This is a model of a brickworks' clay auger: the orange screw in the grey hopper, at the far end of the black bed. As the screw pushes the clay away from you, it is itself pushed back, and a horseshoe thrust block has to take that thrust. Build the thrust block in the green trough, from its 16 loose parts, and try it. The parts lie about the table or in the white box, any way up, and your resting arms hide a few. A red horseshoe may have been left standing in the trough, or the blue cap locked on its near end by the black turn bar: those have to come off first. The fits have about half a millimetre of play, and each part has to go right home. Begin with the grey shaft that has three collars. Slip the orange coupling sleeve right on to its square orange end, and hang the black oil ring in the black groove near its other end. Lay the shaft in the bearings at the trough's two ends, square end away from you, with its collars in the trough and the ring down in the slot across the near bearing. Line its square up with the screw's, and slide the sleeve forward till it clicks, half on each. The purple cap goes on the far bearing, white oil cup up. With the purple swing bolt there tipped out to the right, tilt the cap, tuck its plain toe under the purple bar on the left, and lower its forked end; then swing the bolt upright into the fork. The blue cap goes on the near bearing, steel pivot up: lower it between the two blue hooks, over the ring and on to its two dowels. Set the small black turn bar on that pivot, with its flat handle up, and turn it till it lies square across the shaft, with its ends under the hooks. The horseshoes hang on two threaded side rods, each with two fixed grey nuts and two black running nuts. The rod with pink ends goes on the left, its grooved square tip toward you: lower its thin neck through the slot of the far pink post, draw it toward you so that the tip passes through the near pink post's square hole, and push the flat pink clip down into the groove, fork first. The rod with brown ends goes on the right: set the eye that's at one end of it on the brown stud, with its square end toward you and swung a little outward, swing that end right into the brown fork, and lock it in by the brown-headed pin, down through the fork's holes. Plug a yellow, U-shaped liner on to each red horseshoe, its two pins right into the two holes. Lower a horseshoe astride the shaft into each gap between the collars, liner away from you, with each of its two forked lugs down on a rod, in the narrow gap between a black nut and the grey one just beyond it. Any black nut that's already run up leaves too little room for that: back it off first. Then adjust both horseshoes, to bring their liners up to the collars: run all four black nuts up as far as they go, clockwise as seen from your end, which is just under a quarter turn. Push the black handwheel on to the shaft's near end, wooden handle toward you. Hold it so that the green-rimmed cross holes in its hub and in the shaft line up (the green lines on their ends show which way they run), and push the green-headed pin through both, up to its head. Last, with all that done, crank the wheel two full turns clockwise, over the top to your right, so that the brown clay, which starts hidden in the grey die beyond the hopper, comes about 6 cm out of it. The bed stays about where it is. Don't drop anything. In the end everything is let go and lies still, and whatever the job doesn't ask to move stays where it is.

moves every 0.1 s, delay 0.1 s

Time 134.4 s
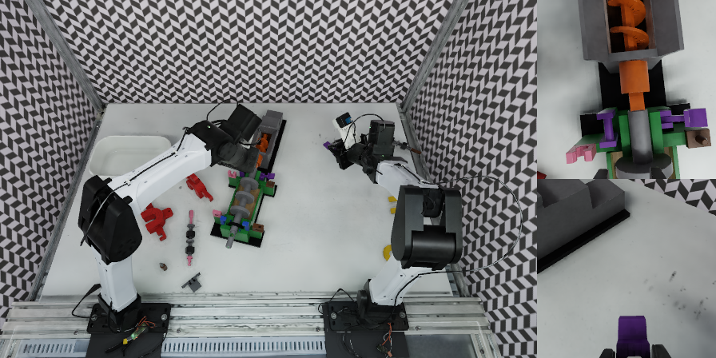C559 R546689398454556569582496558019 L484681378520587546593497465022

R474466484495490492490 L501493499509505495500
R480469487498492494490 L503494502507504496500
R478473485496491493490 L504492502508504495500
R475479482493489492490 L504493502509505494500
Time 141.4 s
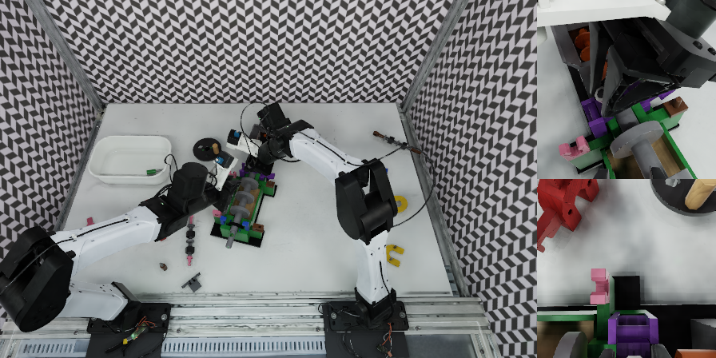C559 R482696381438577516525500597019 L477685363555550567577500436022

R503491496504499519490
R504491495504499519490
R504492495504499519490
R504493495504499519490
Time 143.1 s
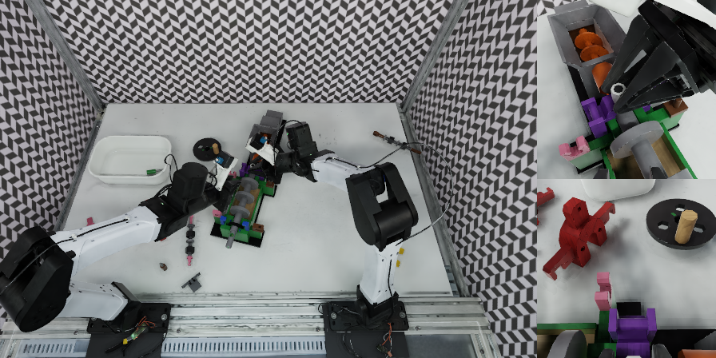C559 R485696380416551520525502597028 L477685363555550567577500436022

hold
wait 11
R507490499
R513480497501499500500
R519473494
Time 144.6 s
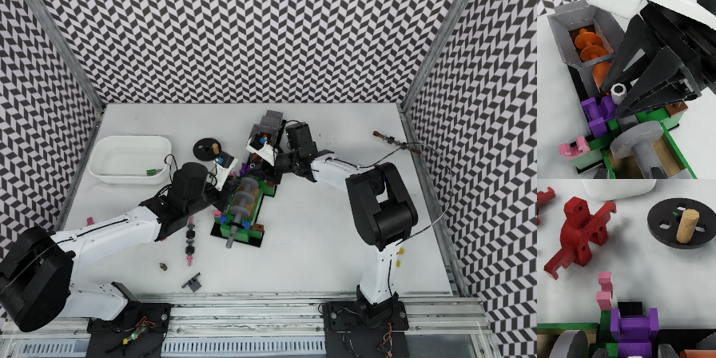C559 R485696380417551520524502597026 L477685363555550567577500436022

R522464492
R529459490502498503500
R534460486502497504500
R533468485500497503500
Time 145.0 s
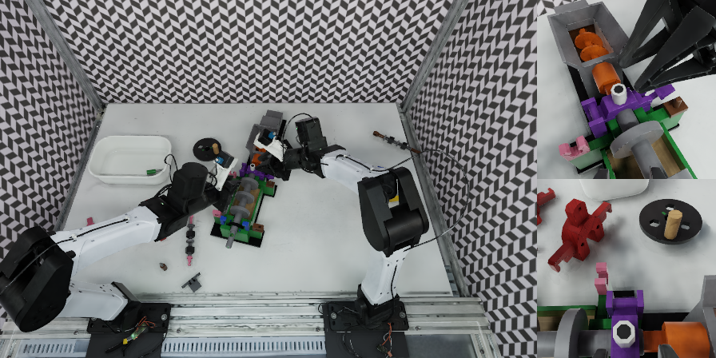C559 R493688381417551523526500597026 L477685363555550567577500436022

R535485482500496504500
R536499478501496505500
R533506477501496505500
R526515479500496505500
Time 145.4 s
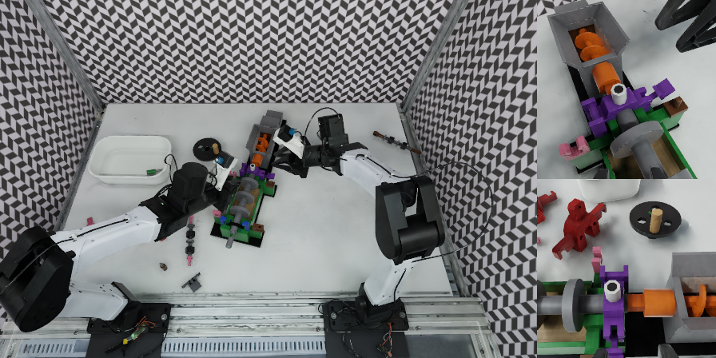C559 R506687379416549524527500596026 L477685363555550567577500436022

R516514483502495505500
R511515484502495505500
R510515486501496505500
R509514488500497505500
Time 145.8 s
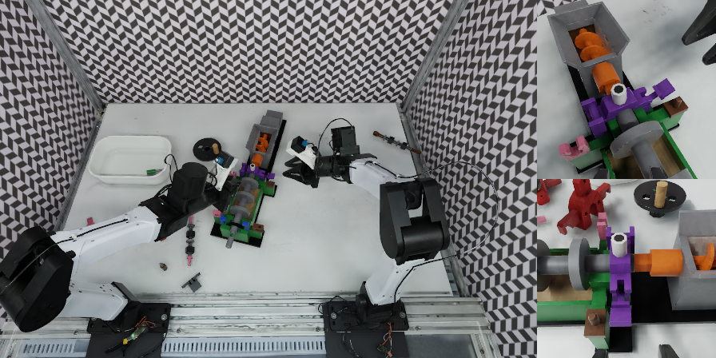C559 R511693376415547523526499597026 L477685363555550567577500436022

R506512490499497504500
R502512490499497504500
R499511491500497503500
R498512491499498503500
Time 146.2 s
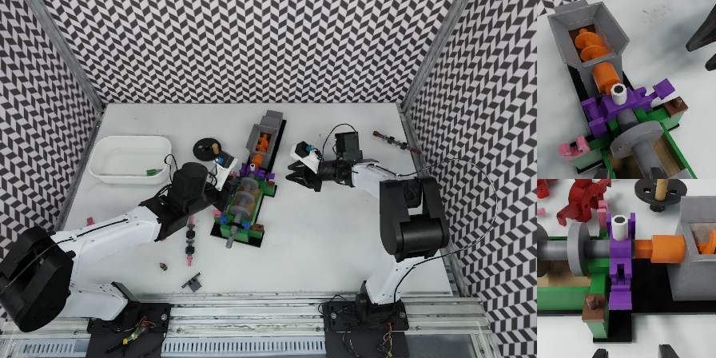C559 R513696375414545523525498597026 L477685363555550567577500436022

R498512491499498503500
R497511491499498503500
R497511491498499503500
R498509492498499503500
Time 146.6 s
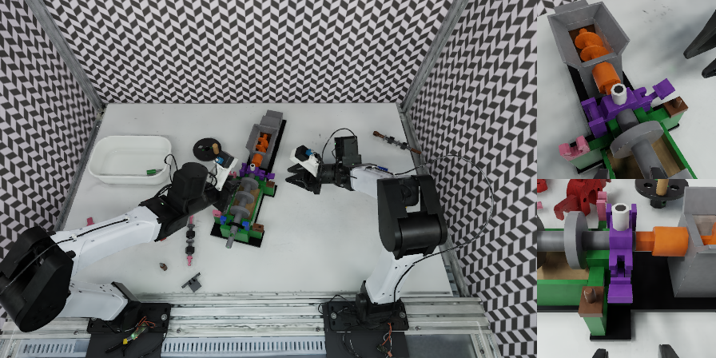C559 R513699375414544524525496597026 L477685363555550567577500436022

R499507492497499503500
R499505492497499503500
R499504491496499503500
R499504490495499503500
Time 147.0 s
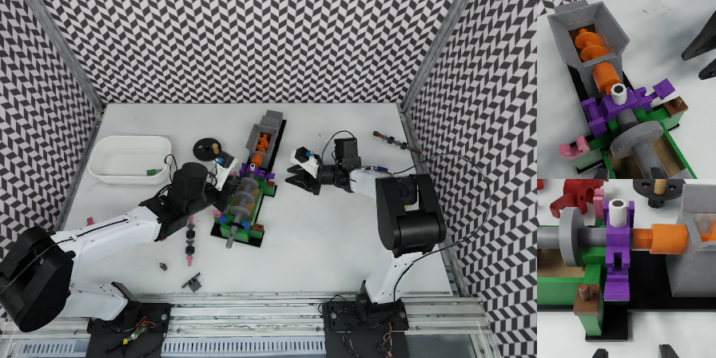C559 R513700376414543525526495596026 L477685363555550567577500436022

R499504490495498502500
R499503491496498502500
R499502493497499501500
R500502494
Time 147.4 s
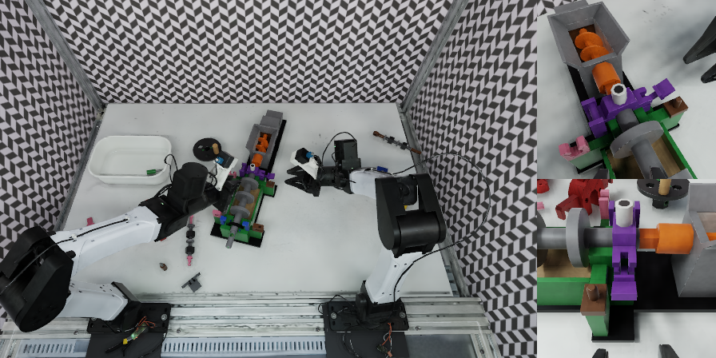C559 R512700374413543523525498597026 L477685363555550567577500436022

R500502497
hold
hold
hold
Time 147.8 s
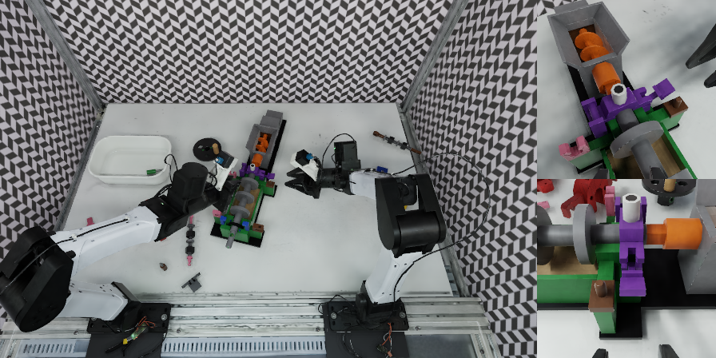C559 R512701373412543522525499597026 L477685363555550567577500436022

hold
R490502506501501500495
R480506510501501499495
R473508514502501499492
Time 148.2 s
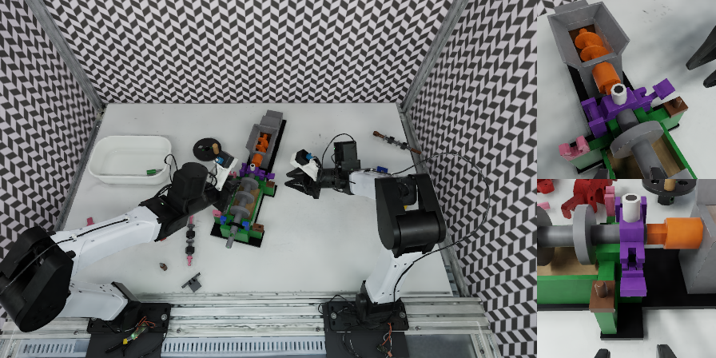C559 R510702373412542521524501597022 L477685363555550567577500436022

R472508517504502499492
R480500520506503499492
R485493521507504499493
R488486519507503498494
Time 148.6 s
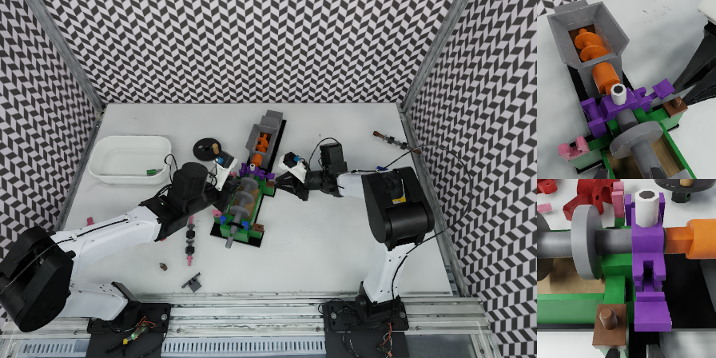C559 R504706373412544519524506597008 L477685363555550567577500436022

R486481516507502498495
R483477516507501499495
R487480513505502499500
R488481512505503499500
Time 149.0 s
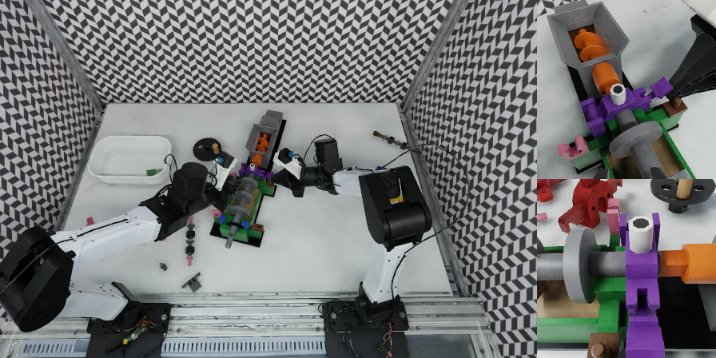C559 R500703375412544519524505597000 L477685363555550567577500436022

R486480512505503499500
R485481511506502500500
R484481511507501500500
R484483510508500500500
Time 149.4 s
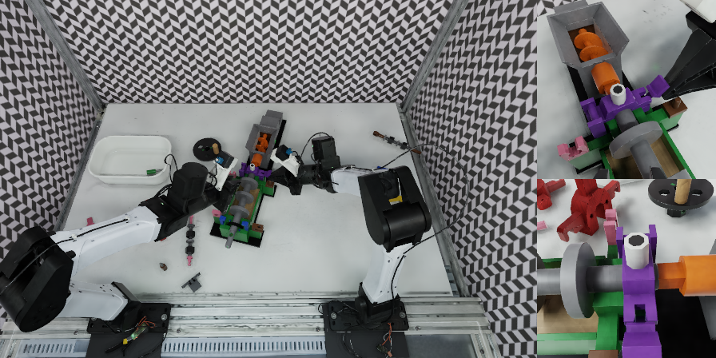C559 R498700376412543519524506597000 L477685363555550567577500436022

R486486509508500500500
R491490508506501500500
R495492508506502499500
R495492509506502499500
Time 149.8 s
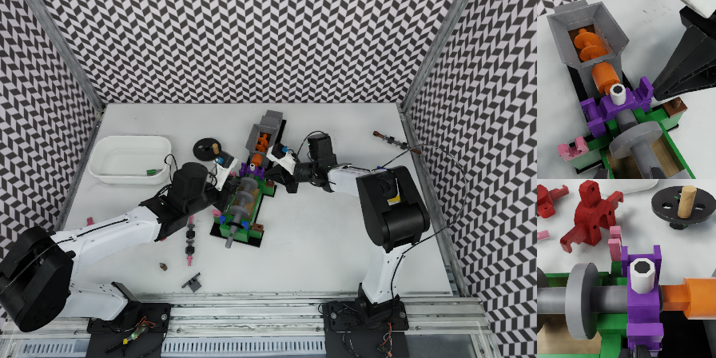C559 R496699376412543519523505597000 L477685363555550567577500436022

R495492509506502499500
R496493508505501499500
R498493508505501500500
R498493507505501500500
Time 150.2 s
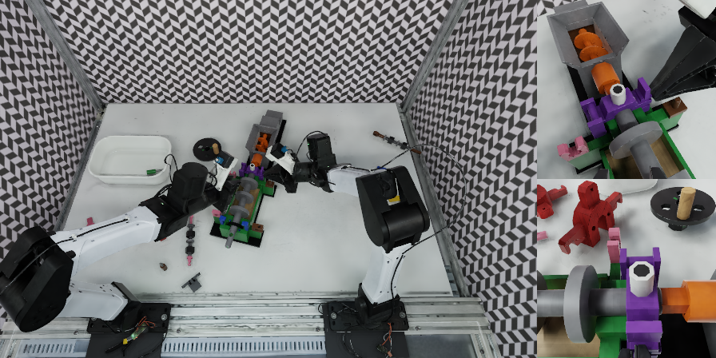C559 R495699377412543520524504597000 L477685363555550567577500436022

R497493506504501500500
R497493506504501500500
R507482504506501500540
R517471503507501500540
R529466499504506499536
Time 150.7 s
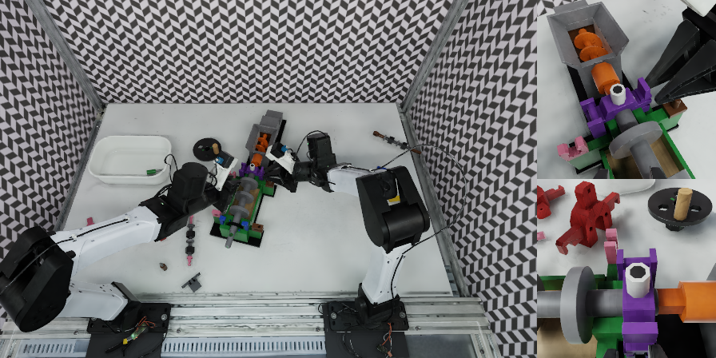C559 R497695379413542525527499596042 L477685363555550567577500436022

R537470488496508499513
R532483488494507499507
R537494490490511498500
R539500490488515497500
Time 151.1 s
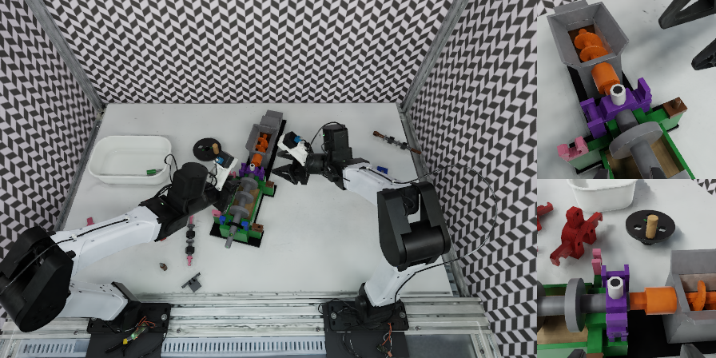C559 R505686378415542531533497594051 L477685363555550567577500436022

R537501490488515497500
R542495494489518496500
R544495496489520496500
R536501495489517497500
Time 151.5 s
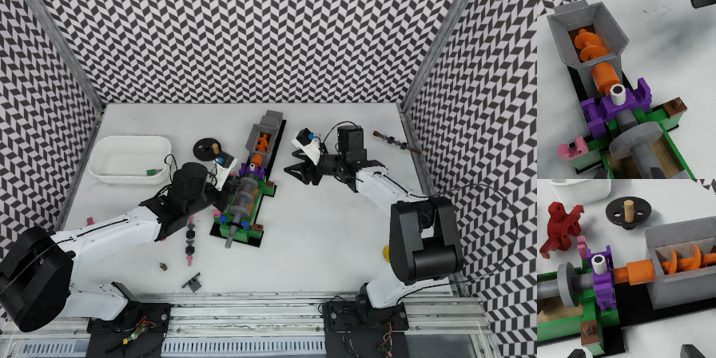C559 R516682378422547541548503588051 L477685363555550567577500436022

R538503494488519497500
R540505494487521497500
R547502496487524496500
R550497499488526496500
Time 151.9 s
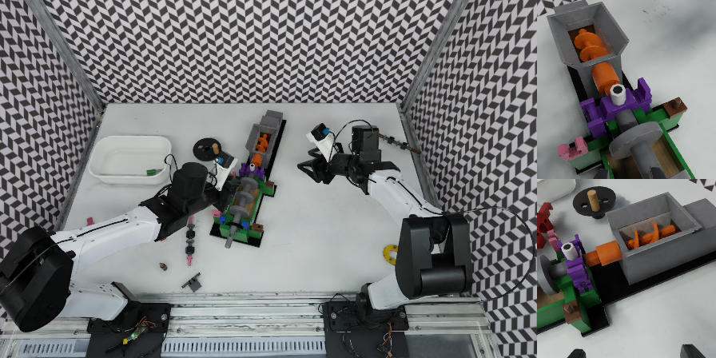C559 R527680378432552552564508576051 L477685363555550567577500436022

R549499498488527496500
R548500498488527496500
R549500499488527496500
R549500499489527496500
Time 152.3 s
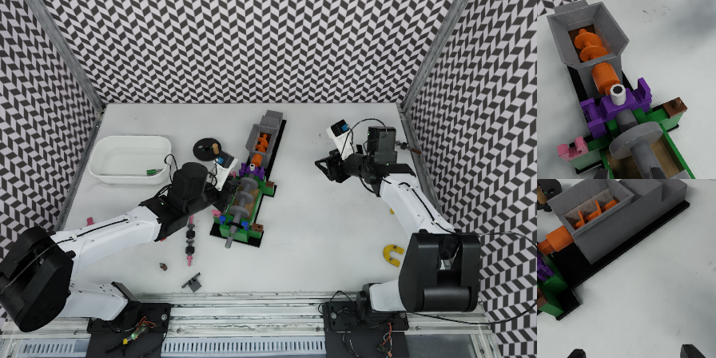C559 R542680379451562562583512554051 L477685363555550567577500436022

R550502500489528495500
R549504499489528495500
R550507499488528495500
R551510499488528495500
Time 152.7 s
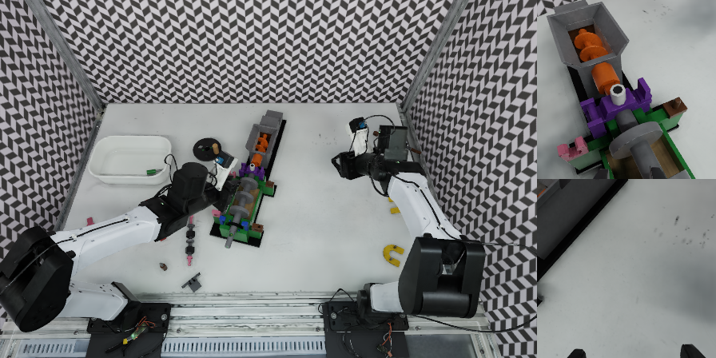C559 R555681380471570565595512530051 L477685363555550567577500436022

R552514499488528496500
R552520499487528496500
R553523499486528496500
R554523500487528495500
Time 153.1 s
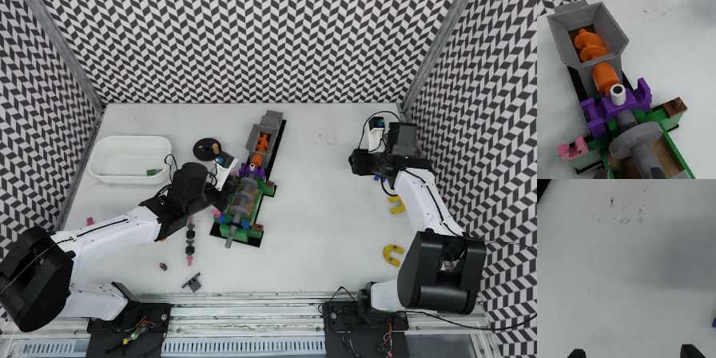C559 R569686381490578562599510503051 L477685363555550567577500436022

R551520502490526495500
R545518502493523495500
R538515502494519496500
R531510502496515497500
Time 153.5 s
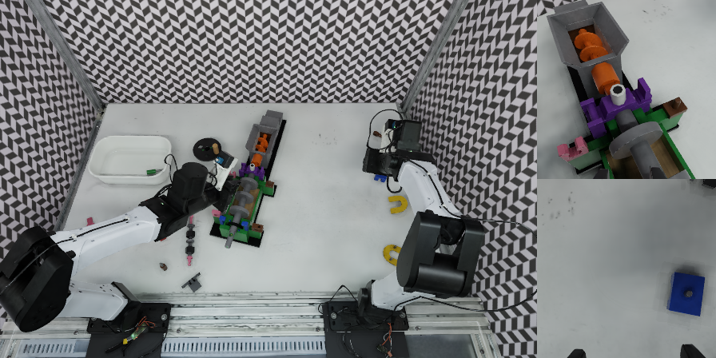C559 R579692382504582557598507484051 L477685363555550567577500436022

R526508503498512497500
R521509502498509497500
R518511502498508498500
R517511502498507498500
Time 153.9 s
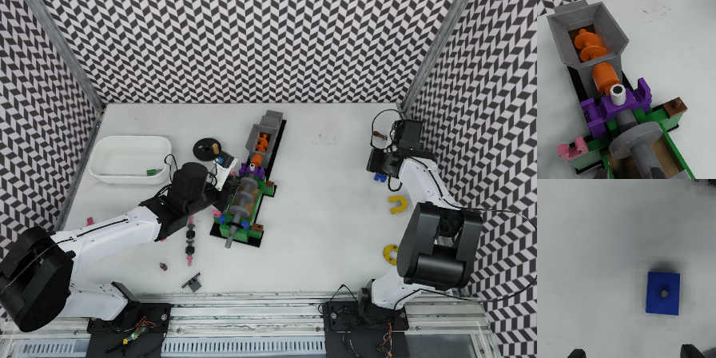C559 R583695383510584554597504475051 L477685363555550567577500436022

R516509502499506498500
R516507502499506498500
R516508502499506498500
R515508502499506498500
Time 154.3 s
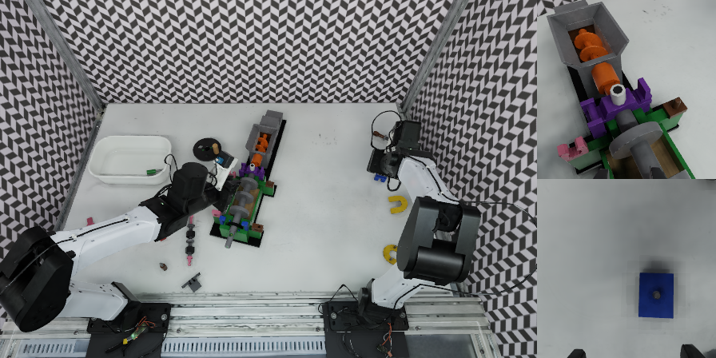C559 R585697383512584552596503472051 L477685363555550567577500436022

R514505502499505498500
R512502501500504498500
R511501501500503498500
R510500501
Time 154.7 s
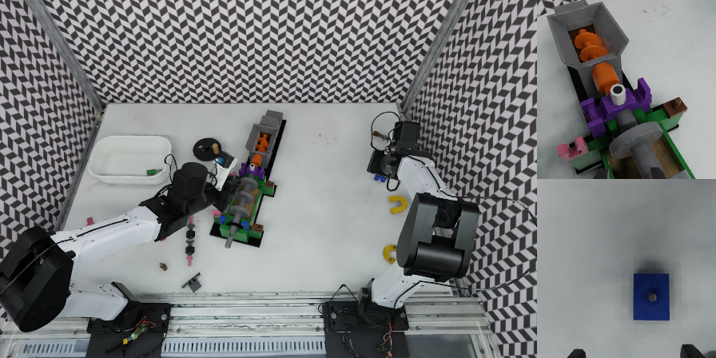C559 R586698383514585551595503470051 L477685363555550567577500436022

R510500500
R508500500
R505500500
R502501501
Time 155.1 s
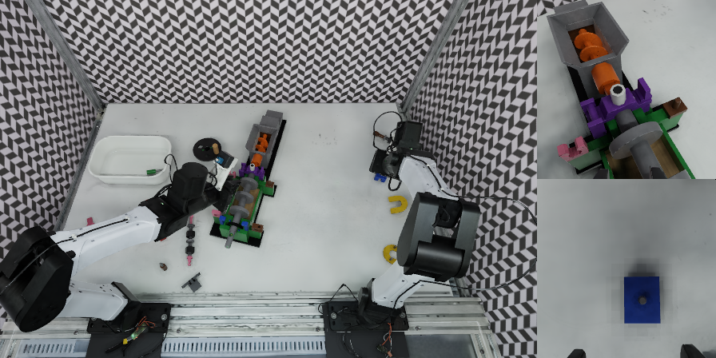C559 R588698383516585551595501468051 L477685363555550567577500436022

hold
hold
hold
hold
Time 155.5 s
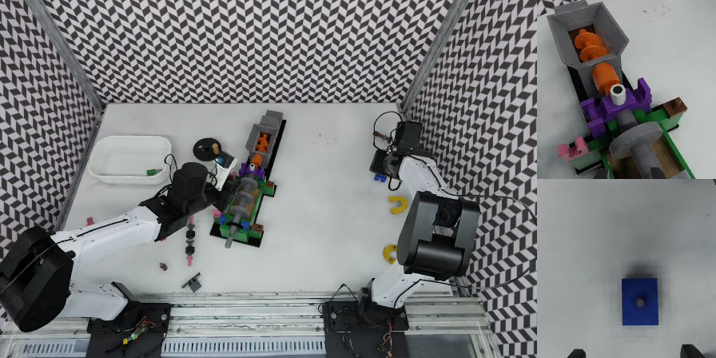C559 R588698384516585551595501468051 L477685363555550567577500436022

R501513501499500501500
R502525501498500501500
R502526501
R501529500
R501528500
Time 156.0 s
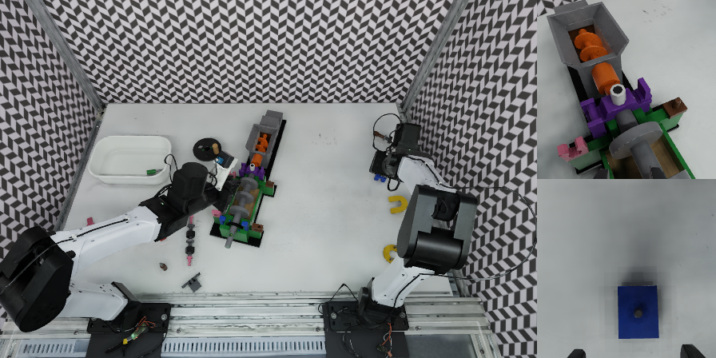C559 R590704386516585550594501467051 L477685363555550567577500436022

R501527501
R500526500
R499522499
R498518499
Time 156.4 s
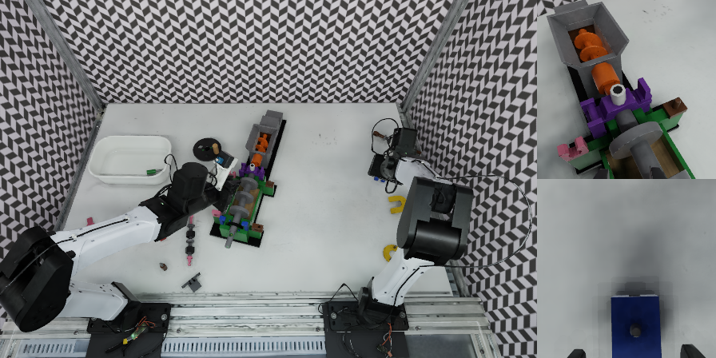C559 R591710387517585550594501467051 L477685363555550567577500436022

R498517498
R497515496
R498513497
R498512498498499501500
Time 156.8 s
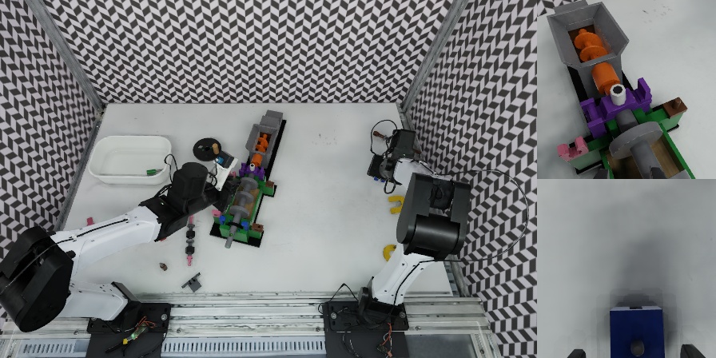C559 R591712389517584551594501467051 L477685363555550567577500436022

R499512500
R498509500499499500500
R498505500
R498502500
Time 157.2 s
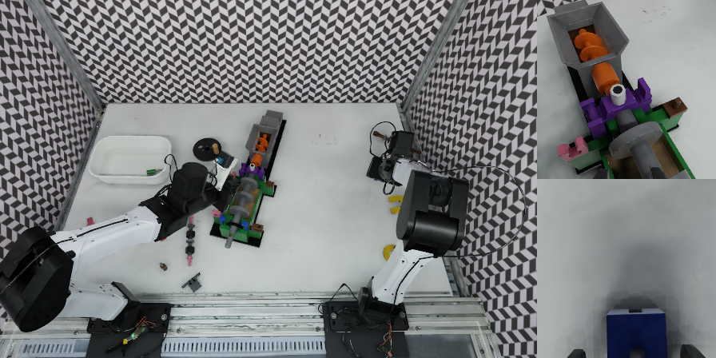C559 R591714389517585550594501467052 L477685363555550567577500436022

R498503499
R498503498
R498504498
R498504497
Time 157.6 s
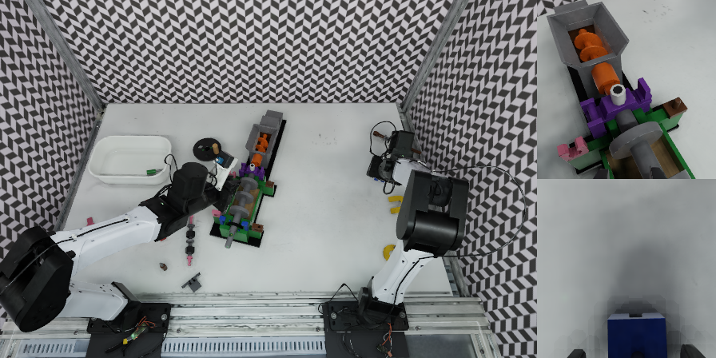C559 R592714389517584551594501467052 L477685363555550567577500436022

R498504497
R498504497
R498504497
R498503497
R499502498
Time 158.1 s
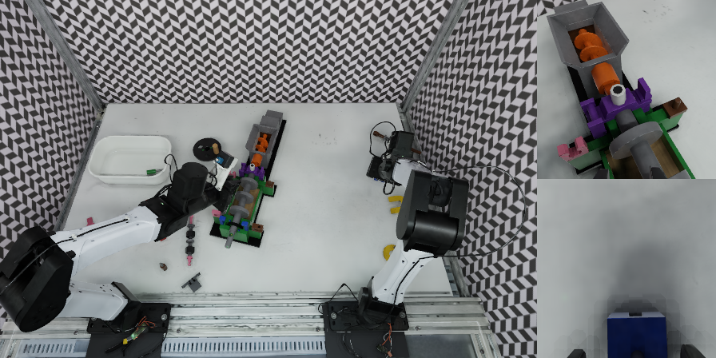C559 R591714389517585551594501467052 L477685363555550567577500436022

R499502499
R500501499
hold
R500500500500500501460
R499500500500500501460
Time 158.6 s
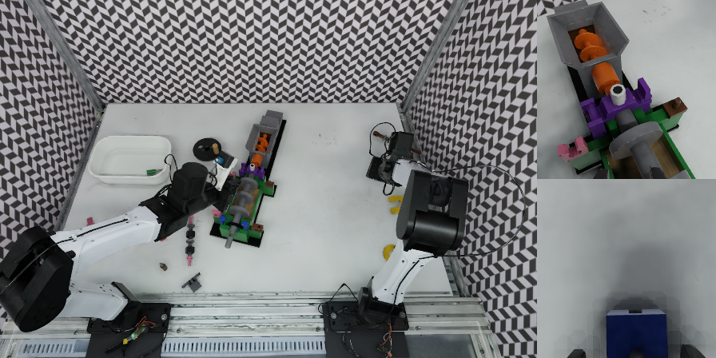C559 R591715389517585550594501467033 L477685363555550567577500436022

R499500500500500501467
R499500500500500500468
R500500500500500500468
hold
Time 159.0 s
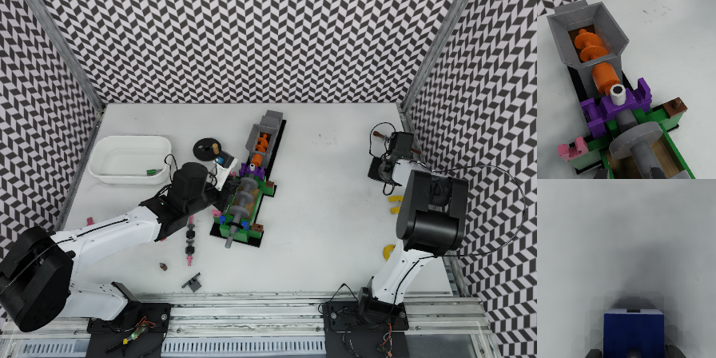C559 R591715388517585550594501467033 L477684363555549567577500436022

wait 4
R500485501501500500490 L500498490500499501500
R500470501502500500490 L500496479499498501500
R500464501 L499495476498498501500
R489456499503495500490 L498499472497498501500
R478451498505491499490 L493506473496497503500
R471453495504488500490 L492512472495497504500
